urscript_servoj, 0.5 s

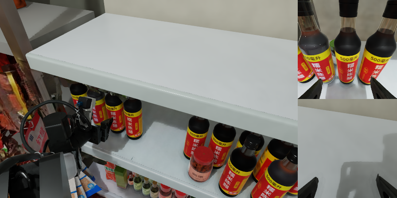R joints -19 67 103 -70 -15 -11, 274 -275 419, 85 -1 -52, 0 -100 1, 92. L joints 29 66 15 34 41 10, 324 281 147, 95 -23 -21, -23 -97 1, 75. Camera -132 39 638, 76 12 -64, 16 -99 0
servoj([-0.3288, 1.1636, 1.7917, -1.2132, -0.2676, -0.1884]) # right
rq_move(0) # right
servoj([0.4982, 1.1558, 0.2672, 0.5918, 0.7136, 0.1825]) # left
rq_move(46) # left

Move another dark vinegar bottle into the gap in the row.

servoj([0.4425, 1.2682, 0.3080, 0.6699, 0.6764, 0.1648]) # left
rq_move(50) # left
